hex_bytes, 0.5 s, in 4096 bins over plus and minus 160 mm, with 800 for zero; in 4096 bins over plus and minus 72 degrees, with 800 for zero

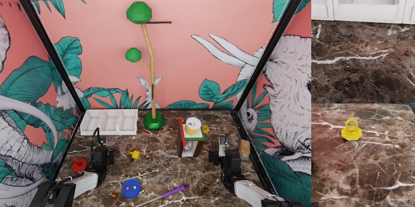R 338 786 413, 12 48 87, 99 -11 -8, 91. L -294 823 422, -19 60 78, 98 10 16, 43. Camera 882, -1 71 70, 100 1 0

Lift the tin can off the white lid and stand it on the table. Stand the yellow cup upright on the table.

9166982588E878379C000904A9165287554656CA75
